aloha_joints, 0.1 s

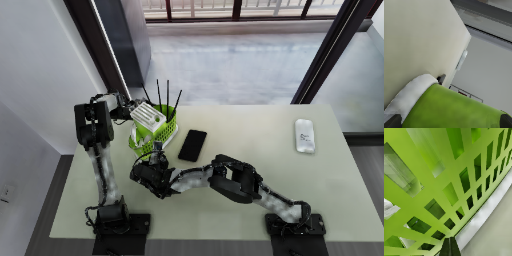R joints 77 142 99 1 52 57, 263 224 36, 87 26 -42, 12 -94 -33, 0. L joints 10 136 97 -55 71 -14, 450 228 64, 14 -94 -32, 36 -26 90, 94. Camera -159 33 875, 55 3 -83, 1 -100 -3
[0.173, 2.375, 1.692, -0.956, 1.241, -0.244, 1.00, 1.337, 2.480, 1.731, 0.012, 0.901, 0.995, 0.00]

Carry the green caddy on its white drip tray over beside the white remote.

[0.151, 2.438, 1.793, -1.246, 1.230, -0.079, 1.00, 1.344, 2.519, 1.802, -0.146, 0.967, 1.068, 0.00]
